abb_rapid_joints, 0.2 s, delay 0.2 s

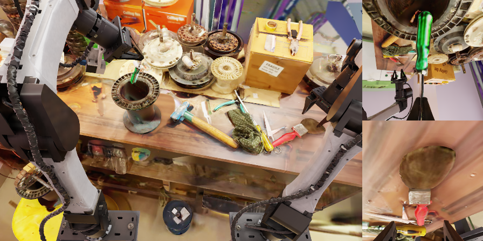R joints -32 125 104 -83 -6 26, 321 -408 71, -13 21 -97, -85 -52 0, 57. L joints -1 103 115 -86 37 -110, 363 124 279, 20 -60 -77, 96 26 5, 4. Camera -102 11 686, 55 0 -84, 1 -100 1
T_ROB_R: MoveAbsJ [-31.6,124.6,104.3,-82.9,-6.4,26.2], vmax, fine, tool0;
T_ROB_R: g_MoveTo 57.2;
T_ROB_L: MoveAbsJ [-1.0,103.5,114.7,-85.9,36.7,-110.0], vmax, fine, tool0;
T_ROB_L: g_MoveTo 4.2;

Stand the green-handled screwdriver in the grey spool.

T_ROB_R: g_MoveTo 58.2;
T_ROB_L: MoveAbsJ [3.0,101.2,114.6,-86.5,42.0,-112.2], vmax, fine, tool0;
T_ROB_L: g_MoveTo 0.0;
